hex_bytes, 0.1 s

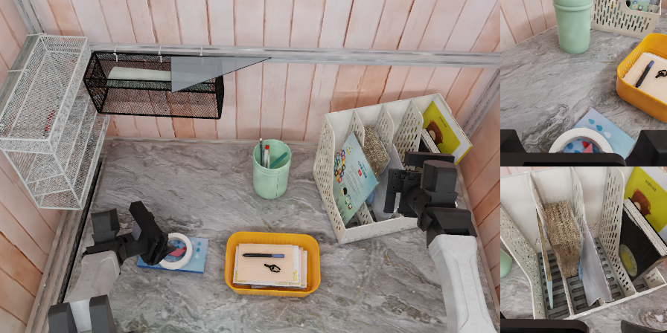R 361 895 519, 6 65 76, 100 0 -8, 74. L -212 1052 488, 71 48 51, 59 -1 -81, 41. Camera 1134, 0 82 57, 100 0 0

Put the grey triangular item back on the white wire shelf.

8008008008008008000008347C981A8327DE87CA81
